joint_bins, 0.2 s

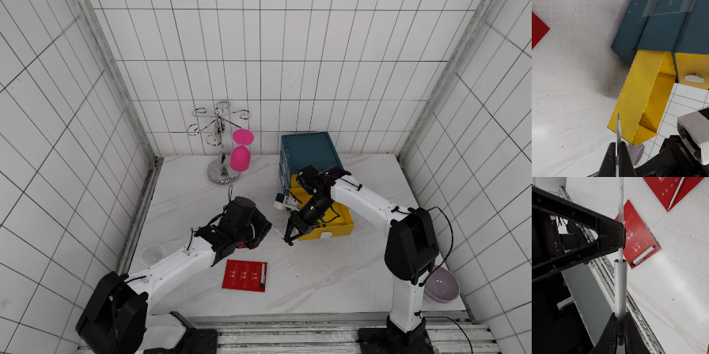R joints 32 113 97 -75 -45 -8, 252 -5 170, -39 59 -71, 49 -52 -70, 9. L joints -36 76 48 -11 9 -83, 295 54 172, 52 -58 -63, 43 -46 78, 2. Camera -125 73 906, 64 -1 -77, -1 -100 1

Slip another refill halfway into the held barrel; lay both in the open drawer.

128 128 128 128 128 128 0 128 128 128 128 128 128 0
